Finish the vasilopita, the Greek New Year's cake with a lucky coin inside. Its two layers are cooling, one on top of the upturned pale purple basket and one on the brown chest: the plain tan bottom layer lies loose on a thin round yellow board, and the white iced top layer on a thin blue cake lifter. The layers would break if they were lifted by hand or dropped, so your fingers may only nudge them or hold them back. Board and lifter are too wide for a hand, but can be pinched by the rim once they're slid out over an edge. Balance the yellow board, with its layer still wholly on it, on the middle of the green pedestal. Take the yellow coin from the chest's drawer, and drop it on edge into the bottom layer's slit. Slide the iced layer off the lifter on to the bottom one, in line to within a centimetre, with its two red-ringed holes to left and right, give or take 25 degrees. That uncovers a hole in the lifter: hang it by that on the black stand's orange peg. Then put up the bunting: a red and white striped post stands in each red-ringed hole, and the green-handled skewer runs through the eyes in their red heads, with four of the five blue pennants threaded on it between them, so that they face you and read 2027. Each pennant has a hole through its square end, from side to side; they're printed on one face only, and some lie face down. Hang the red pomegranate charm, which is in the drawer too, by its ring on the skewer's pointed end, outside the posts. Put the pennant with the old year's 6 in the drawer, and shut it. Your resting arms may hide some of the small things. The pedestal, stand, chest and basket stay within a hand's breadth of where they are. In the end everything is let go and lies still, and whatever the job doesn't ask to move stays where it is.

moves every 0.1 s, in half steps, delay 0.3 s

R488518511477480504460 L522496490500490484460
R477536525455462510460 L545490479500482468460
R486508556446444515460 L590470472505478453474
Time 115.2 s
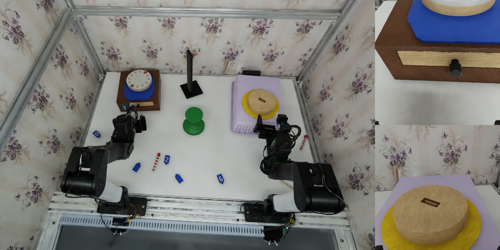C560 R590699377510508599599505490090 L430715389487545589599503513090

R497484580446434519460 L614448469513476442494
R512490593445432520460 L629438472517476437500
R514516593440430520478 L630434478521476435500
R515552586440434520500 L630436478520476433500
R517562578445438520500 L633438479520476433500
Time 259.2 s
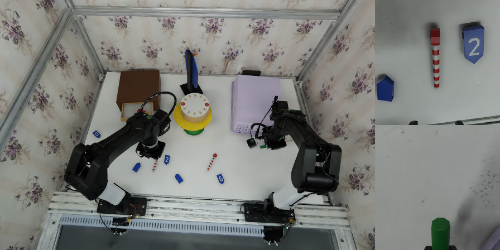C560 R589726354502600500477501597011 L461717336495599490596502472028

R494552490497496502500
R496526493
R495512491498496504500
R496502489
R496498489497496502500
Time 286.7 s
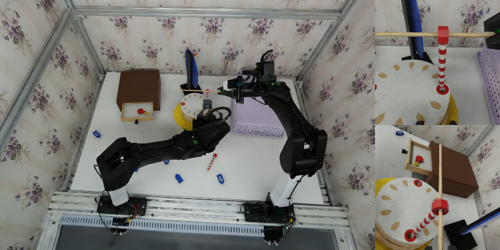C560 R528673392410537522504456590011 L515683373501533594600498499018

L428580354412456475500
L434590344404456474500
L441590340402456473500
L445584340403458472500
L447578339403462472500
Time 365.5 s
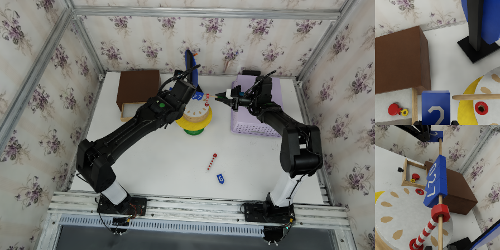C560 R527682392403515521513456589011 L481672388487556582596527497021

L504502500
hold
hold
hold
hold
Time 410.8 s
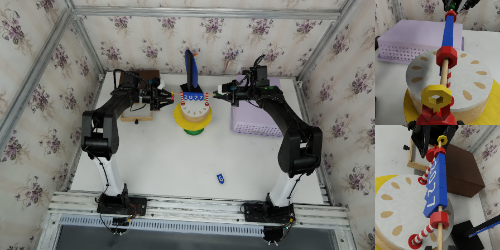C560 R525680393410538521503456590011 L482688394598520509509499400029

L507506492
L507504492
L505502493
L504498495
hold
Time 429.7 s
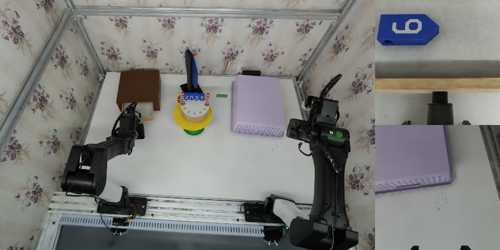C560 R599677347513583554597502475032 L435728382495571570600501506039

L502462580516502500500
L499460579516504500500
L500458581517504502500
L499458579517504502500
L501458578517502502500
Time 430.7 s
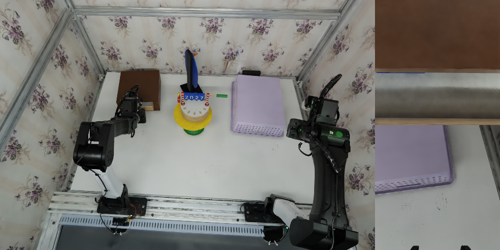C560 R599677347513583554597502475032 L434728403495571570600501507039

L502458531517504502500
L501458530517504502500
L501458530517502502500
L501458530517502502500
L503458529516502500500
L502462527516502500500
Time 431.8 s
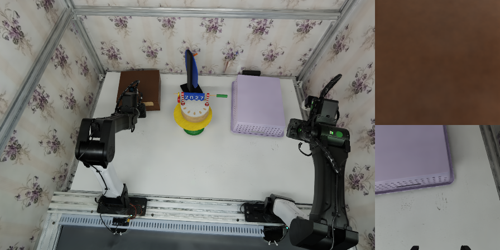C560 R599677347513583554597502475032 L434725409495568574600501506039

L501486506
L501486506
L501486506
L501486506
L501486506
L501486506
L501486506
L501488506
L500490504
L500494504
L500494504
L500494504
L500494504
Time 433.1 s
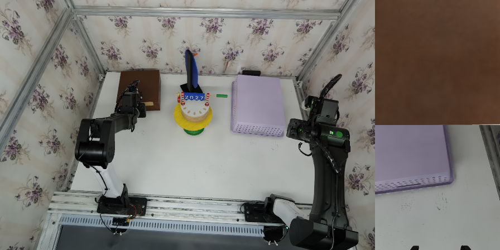C560 R599677347513583554597502475032 L434724410496567574600501505039

L500494504
L500494504
L500494504
L500494504
L500494504
L500494504
L505476485504502500500
L513458467503506498500
L525426435519524494500
L535426404525542491500
L543462353525562491500
L545500329517574493500
L547520316514580492500
L554516317515584489500
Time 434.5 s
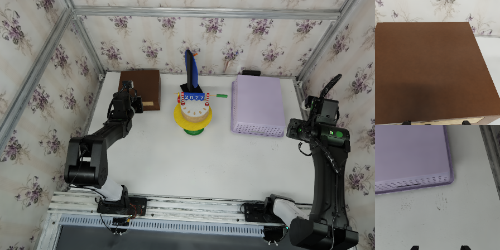C560 R599677347513583554597502475032 L437694402509535593600496492039

L550514326516580488500
L543516334513576486500
L532540375498558488500
L521558412484542484500
L515580457466524480500
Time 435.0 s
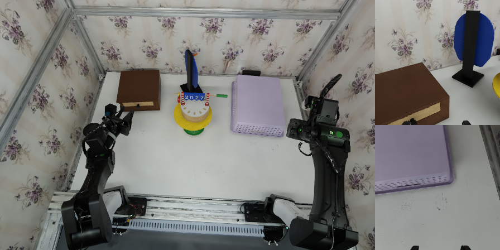C560 R599677347513583554597502475032 L438677372541502591591506459039

L505594485457512476500
L501596502451506475500
L497598506448502474500
L496598509448502474500
L496600509448500474500
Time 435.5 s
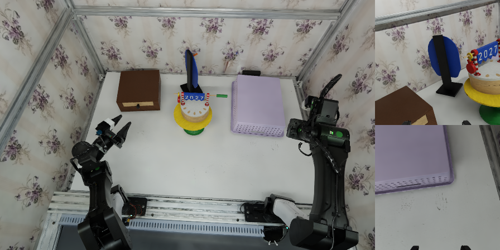C560 R599677347513583554597502475032 L440671357556489582582520446039

L496600509448500474500
L496600509448500474500
L495592507451500475500
L497578506458500478500
L498562504464500481500
L498548501470500485500
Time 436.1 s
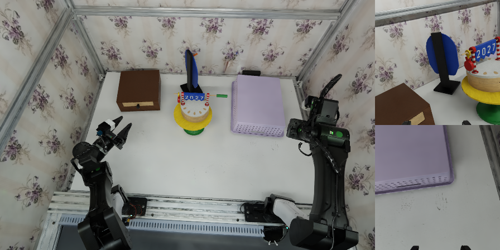C560 R599677347513583554597502475032 L440674357557491582582516445039

L498538501475500489500
L500532500480500489500
L500524500484500493500
L500518500490500494500
L500512500493500495500
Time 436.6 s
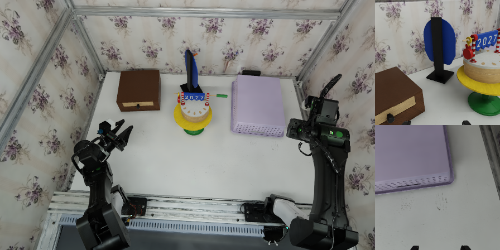C560 R599677347513583554597502475032 L439681358556498583583504444039

L500506500
hold
hold
hold
hold
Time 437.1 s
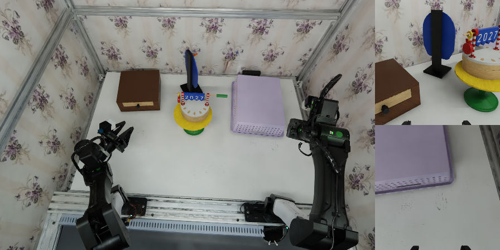C560 R599677347513583554597502475032 L439683358556501583583499444039

hold
hold
hold
hold
hold
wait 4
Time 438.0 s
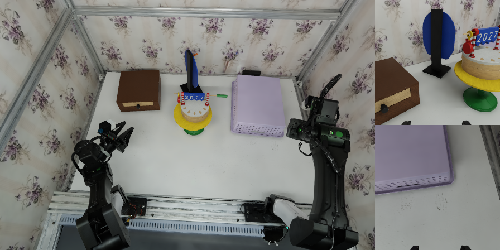C560 R599677347513583554597502475032 L439683358556501583583498444039

hold
hold
hold
hold
hold
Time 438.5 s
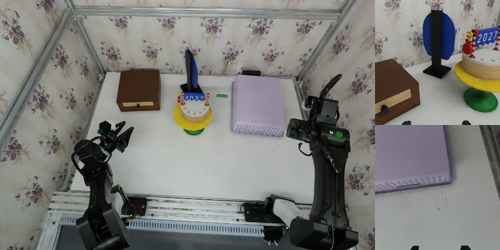C560 R599677347513583554597502475032 L439683358556501583583499444039

done
